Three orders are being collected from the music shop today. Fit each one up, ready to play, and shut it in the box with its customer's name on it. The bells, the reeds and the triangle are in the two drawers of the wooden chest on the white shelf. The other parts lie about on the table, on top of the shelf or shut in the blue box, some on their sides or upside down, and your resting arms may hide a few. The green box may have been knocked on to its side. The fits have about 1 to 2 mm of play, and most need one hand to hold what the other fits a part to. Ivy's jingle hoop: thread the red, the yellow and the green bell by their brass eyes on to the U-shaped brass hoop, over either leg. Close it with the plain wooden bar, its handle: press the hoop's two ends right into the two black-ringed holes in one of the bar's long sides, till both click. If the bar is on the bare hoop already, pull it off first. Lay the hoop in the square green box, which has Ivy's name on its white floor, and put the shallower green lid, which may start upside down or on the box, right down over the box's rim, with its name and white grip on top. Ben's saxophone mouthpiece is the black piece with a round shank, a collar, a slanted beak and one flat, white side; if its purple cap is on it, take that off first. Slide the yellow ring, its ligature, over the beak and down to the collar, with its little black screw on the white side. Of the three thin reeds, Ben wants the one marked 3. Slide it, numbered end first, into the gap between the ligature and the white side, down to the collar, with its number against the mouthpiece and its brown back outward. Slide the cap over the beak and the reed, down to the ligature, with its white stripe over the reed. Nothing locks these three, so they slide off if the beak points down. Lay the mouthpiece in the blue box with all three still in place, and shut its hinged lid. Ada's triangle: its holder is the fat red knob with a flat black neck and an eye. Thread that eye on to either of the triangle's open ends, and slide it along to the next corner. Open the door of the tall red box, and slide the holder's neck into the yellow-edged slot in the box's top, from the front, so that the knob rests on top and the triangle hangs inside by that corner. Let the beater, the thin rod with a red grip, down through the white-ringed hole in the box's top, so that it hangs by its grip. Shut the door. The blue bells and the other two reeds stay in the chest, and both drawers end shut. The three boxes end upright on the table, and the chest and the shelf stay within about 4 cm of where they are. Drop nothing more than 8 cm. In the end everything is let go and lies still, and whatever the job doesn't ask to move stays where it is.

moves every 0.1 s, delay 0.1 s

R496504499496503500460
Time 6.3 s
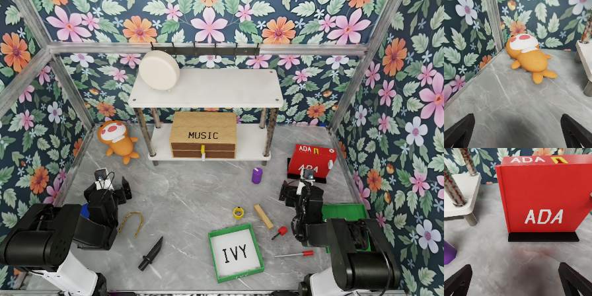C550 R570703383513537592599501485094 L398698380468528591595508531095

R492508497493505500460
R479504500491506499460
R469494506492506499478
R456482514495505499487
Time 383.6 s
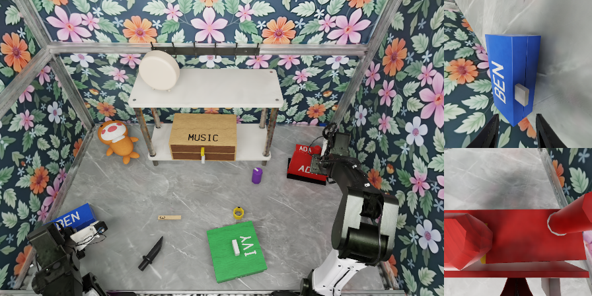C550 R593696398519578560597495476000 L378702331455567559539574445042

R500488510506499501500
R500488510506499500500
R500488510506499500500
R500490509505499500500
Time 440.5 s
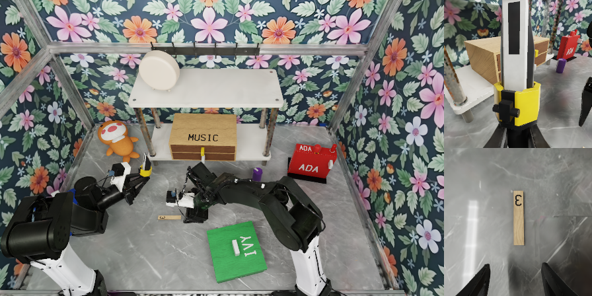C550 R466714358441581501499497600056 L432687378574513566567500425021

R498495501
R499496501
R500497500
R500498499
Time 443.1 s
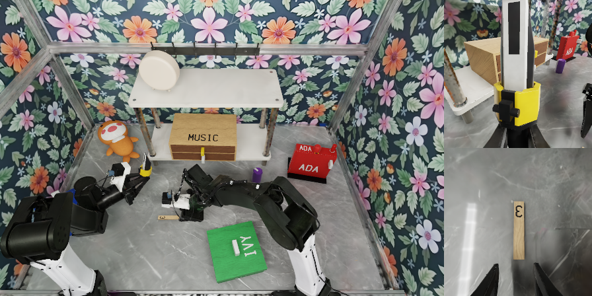C550 R462715358439579502497495600036 L432687378574512566566500425021

R492518505499502499494
R493519504
R494520503499502498500
R495519503499502498500
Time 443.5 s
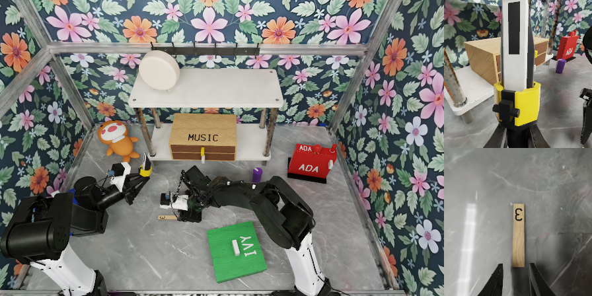C550 R460717358439579502497495600028 L432687378574512566566500425021

R496517504
R497515504
R498514505499502499500
R498513505
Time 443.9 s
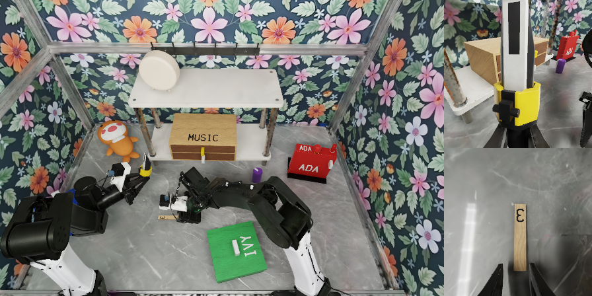C550 R459719358439579502497495600028 L432687378574512566566500425021

R498514505498502499500
R499512504498502498500
R500507503
R500501503
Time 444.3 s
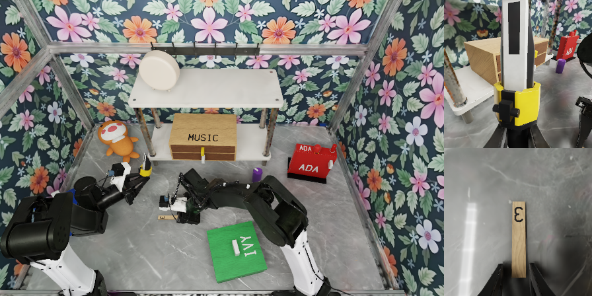C550 R459722358440580501498497600028 L432687378574512566566500425021

hold
hold
hold
hold
hold
hold
R501501499
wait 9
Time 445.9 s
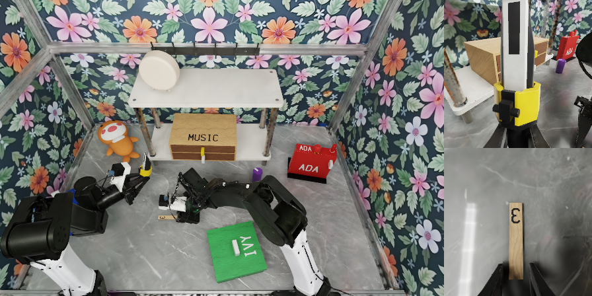C550 R459722359440580502498497600028 L432687378574512566566500425021

hold
R501501499500500500495
R501501499500500500495
R501501499500500500492
R501501499500500500492
R501501500500500500492
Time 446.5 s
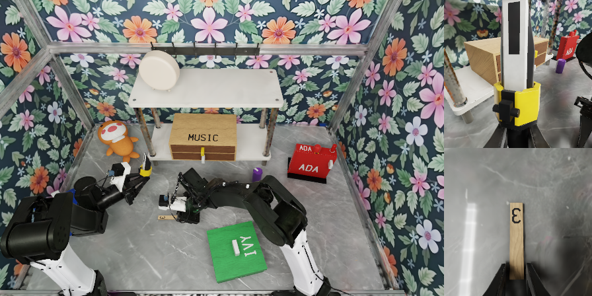C550 R459722359440580501498497600020 L432687378574512566566500425021

R501501500500500500492
R501502500500500500493
R501501499501500500494
R501501499501500500495
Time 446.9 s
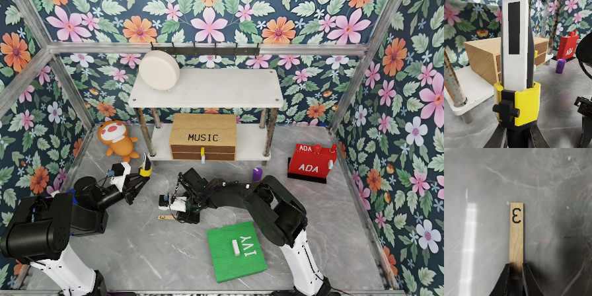C550 R459722359440580501498497600014 L432687378574512566566500425021

R501502500500500500495
R502501500500500500506
R502501499
R505496495498500498500
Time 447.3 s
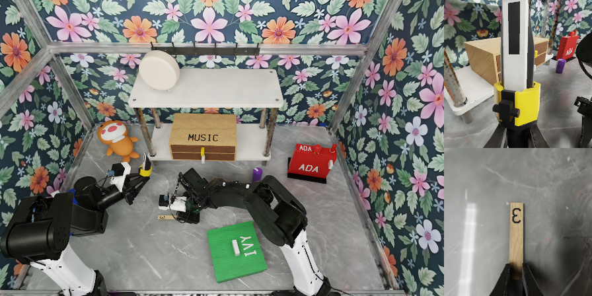C550 R458722359440580502498497600014 L432687378574512566566500425021

R509490491495501496500
R513474488490504495500
R516458486485507496500
R519441489475515499500
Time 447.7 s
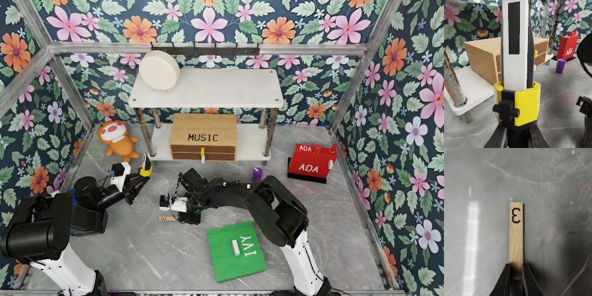C550 R461721357443582499500501600014 L432687378574512566566500425021

R518426493468523504500
R519419499465528506500
R521420497463529507500
R521423494463528507500
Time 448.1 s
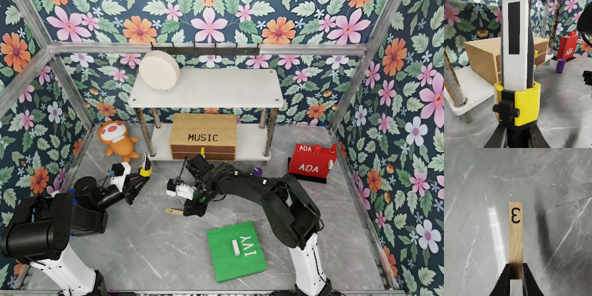C550 R468707357443581490523527594014 L432687378574512566566500425021

R522426491462527507500
R522425492462527507500 L500499501
R521423493462527508500 L499499502501499500490
R521422493462527508500 L507496503502499500490
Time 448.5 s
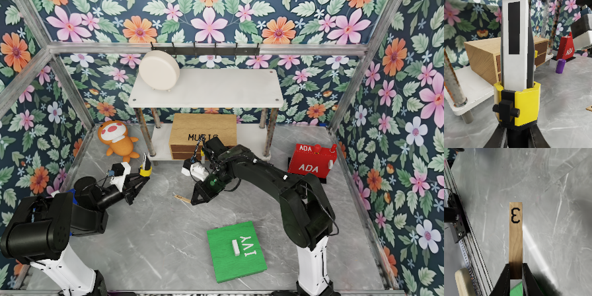C550 R476691357437575482547556568014 L432687378574512566566500425021

R522422492463527508500 L514495504504500500490
R522422492463527508500 L527492505506502500490
R523422492463526508500 L537491506508503500490
R523423493463526509500 L548492507508505500490
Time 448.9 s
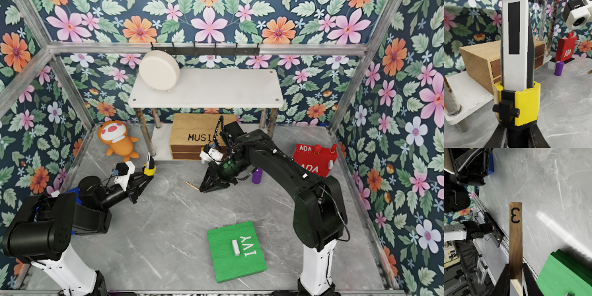C550 R484675359429567479561574529014 L437685378576510564564503424021

R523425493464526509500 L554495508508506500490
R525430492464526509500 L559497508508507500490
R525432493465526509500 L560498507508507500490
R527438494466526509500 L561499506509507500490
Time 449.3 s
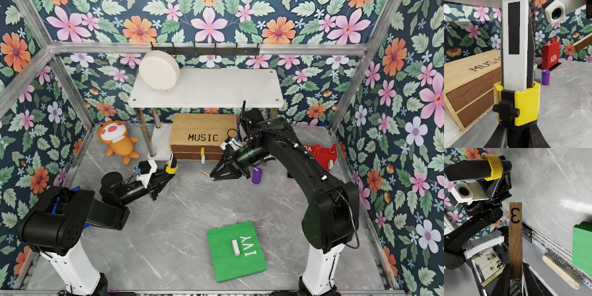C550 R492659360420557481560578484014 L457682379583505555554510417021

R527444494466526510500 L561500504509507500490
R529451493466526510500 L562502503510507500490
R529457492465525510500 L562504501510507501490
R530463492464525509500 L562507499510507501490
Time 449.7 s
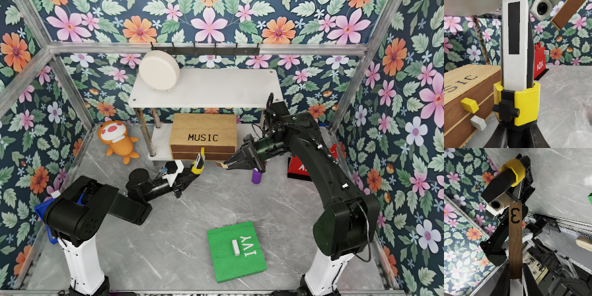C550 R502648362414549490546569444014 L478682379590501544543516411021

R530467492463525509500 L562508498510508501490
R530469492464524508500 L560511497509508501490
R530468492466524509500 L559512497508508501490
R525471495475521509500 L550512497506506501490
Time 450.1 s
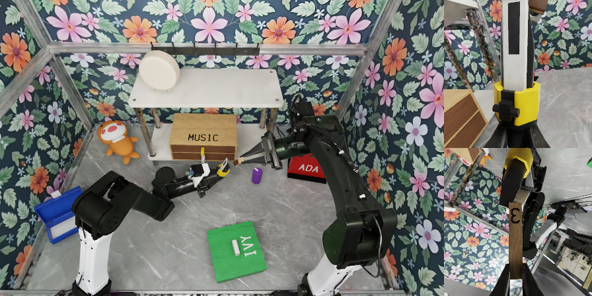C550 R512642363411545500523546414014 L499682378595496532532526409021

R522474497482518509500 L542512498505505502490
R510484498494510508500 L529513499502503502490
R501492501504505507500 L520514501501501502490
R495499501508501506500 L511515501
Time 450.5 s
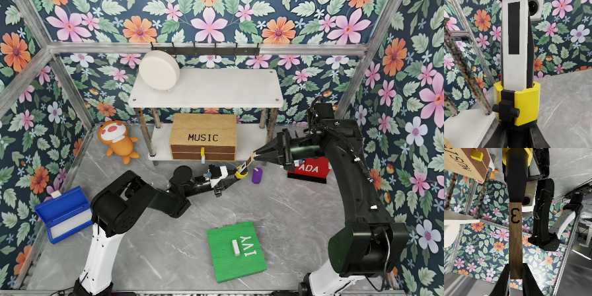C550 R520640364410543510504530405014 L512681377597493524525532409021

R494501502510500505500 L508512500
R493501503512499505500 L508507499
R492503504513499504500 L508503498
R491505502514500503500 L507503497
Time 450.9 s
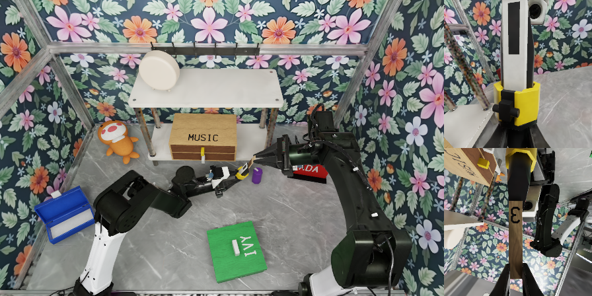C550 R520645366410541515500535406014 L513684378597496525525531408021

R490506500516500503500 L506503497
R491508495512499502500 L505501496
R491509492507498502500 L503498497
R493502494505498502500 L501496499
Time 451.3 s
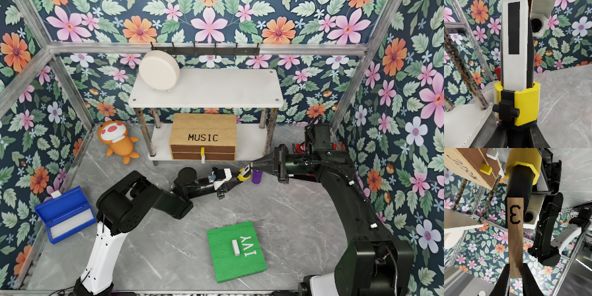C550 R519652365410539520498542409014 L515686377597496525525531408021

R494496495504498502500 L499497501
R495489496505498501500 L498498502
R495487496505498501500 L498498501
R495488496505498501500 L498499501
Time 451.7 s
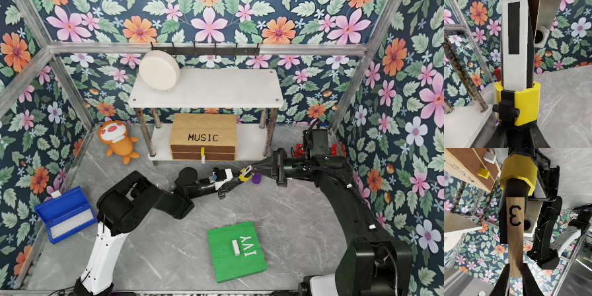C550 R518655365410538520498542409014 L515685377597496525525532408021

R495488496504497501500 L498499501
R495489496504498502500
R496491497503498502500 L499502501
R497492498503498502500 L499503501
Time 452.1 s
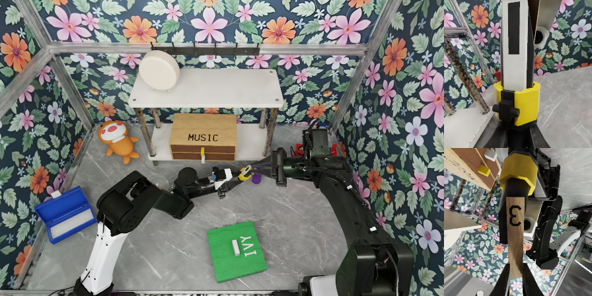C550 R518654364410538520498543410014 L515684377597494525525533409021

R498494498 L500505500
R499495499 L500506500497500502490
R499495499 L500506500497500502490
R499495499 L500506500497500502490
R499496499 L500506500497500502490
R499496499 L500506500
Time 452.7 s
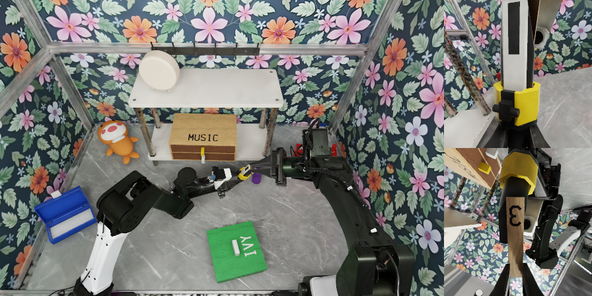C550 R517653364410538520498544410014 L515684377597493525526534409021

R499496499 L500505500
R499496499 L500503500
R499497499 L500502500
R500497500
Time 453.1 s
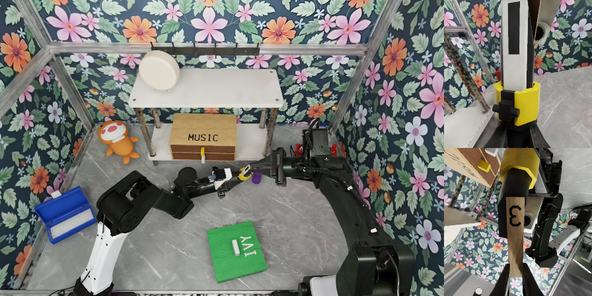C550 R517653364409537520499545411014 L515685377597495525525532409021

hold
hold
hold
R501502501
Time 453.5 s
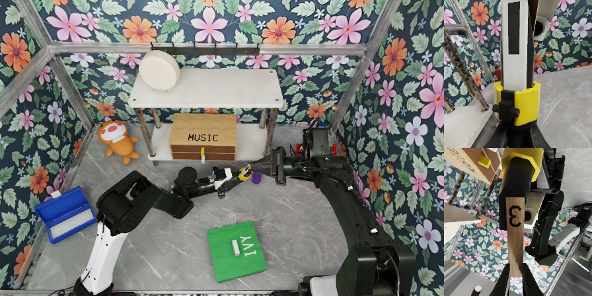C550 R517652364409536519499546411014 L515685377597496525525531408021

R501502501
R502497497497501499500
R503492494495501499500
R504486493495502498500
R504485493495503498500 L499497499
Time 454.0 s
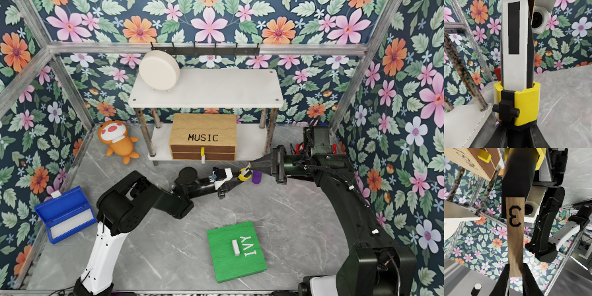C550 R517648363408535518500546411014 L515686377597497525525531408021

R502485495496504497500 L499497500
R500485497497504497500 L499497500
R494488502497505497500 L499497500
R489493505498506497500 L499497500
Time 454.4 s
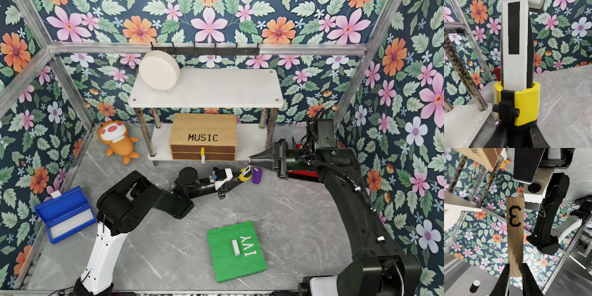C550 R516640361407533518500548412014 L515686377597497525525531408021

R488504508498506497500 L499497500
R490511512500506496500 L499497500
R495522516499507496500 L499497500
R499532517498507496500 L499498500
